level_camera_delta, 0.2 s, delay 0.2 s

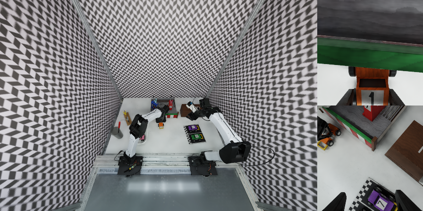R 275 678 443, -37 82 43, 76 1 64, 63. L 12 849 472, -1 98 18, 100 -1 10, 45. Camera 896, -1 77 63, 100 1 0

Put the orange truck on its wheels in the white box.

R500500500500500500501 L500485499499500500455
